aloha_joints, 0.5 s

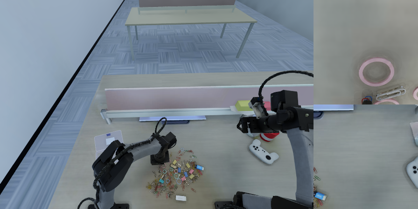R joints -13 76 98 -84 -6 -11, 272 -352 308, 48 0 -88, 0 -100 0, 93. L joints -48 110 72 -51 1 -50, 226 52 16, -1 -2 -100, 4 -100 2, 0. Camera -70 63 839, 68 0 -73, -2 -100 -2
[-0.839, 1.925, 1.250, -0.888, 0.022, -0.879, 0.00, -0.221, 1.334, 1.715, -1.466, -0.109, -0.195, 1.00]

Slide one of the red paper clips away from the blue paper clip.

[-0.736, 1.874, 1.168, -0.864, 0.007, -0.775, 0.00, -0.221, 1.334, 1.715, -1.466, -0.109, -0.195, 1.00]
